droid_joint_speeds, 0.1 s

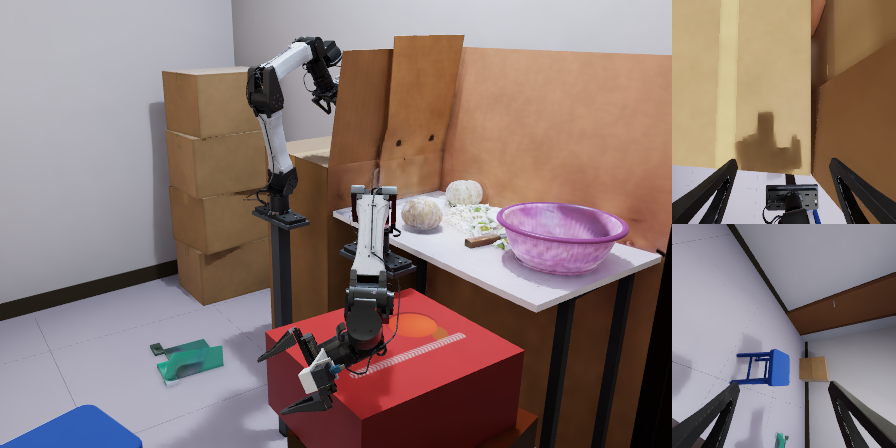R joints -135 157 120 -7 60 -25, -530 -561 18, -87 36 -35, -14 50 86, 95. L joints 13 76 98 -85 7 11, 270 273 314, 47 -2 -88, 1 -100 2, 95. Camera -991 -1301 598, 59 74 -32, 78 -62 0

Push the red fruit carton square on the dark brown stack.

[0.01, 0.25, 0.08, 0.17, 0.01, 0.02, 0.00, 0.00, 0.00, 0.00, 0.00, 0.00, 0.00, 0.00]
